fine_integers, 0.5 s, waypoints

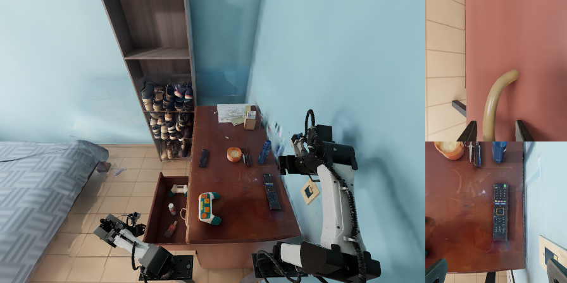R 270 -274 305, 45 1 -89, -3 -100 -2, 94. L 249 479 -339, 40 -62 -68, 0 -74 67, 36. Camera -96 43 839, 70 -1 -72, -2 -100 0
27004,-27444,30452,-30423,502,-7250,9400,24949,47916,-33899,23608,1866,4937,3629

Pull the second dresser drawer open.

26994,-27436,30461,-30420,505,-7251,9400,24770,47589,-33383,23466,2292,4502,3600
